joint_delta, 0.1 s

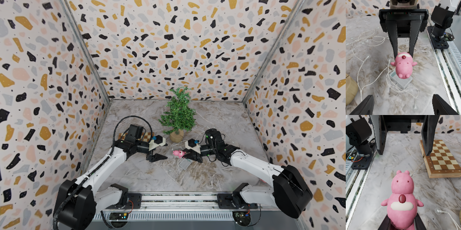R joints 34 73 38 -3 -50 -30, 193 -18 158, -1 91 -42, 100 0 -2, 27. L joints -20 66 42 -28 60 47, 193 82 190, 1 -92 -39, -100 -1 1, 66. Camera -130 67 873, 64 -3 -77, 0 -100 4

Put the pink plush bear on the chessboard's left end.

R500500500500500500489 L493501496516501488494
